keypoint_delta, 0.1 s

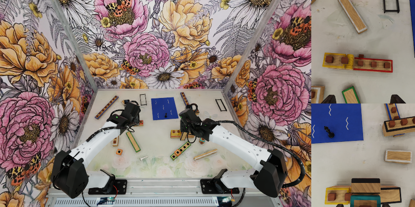R 187 696 425, -2 77 64, 100 0 4, 39. L -149 694 458, -9 76 65, 99 -1 15, 54. Camera 866, 1 77 64, 100 -1 0

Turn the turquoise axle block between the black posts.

R499500501484500500514500501 L500500500505500500496500499
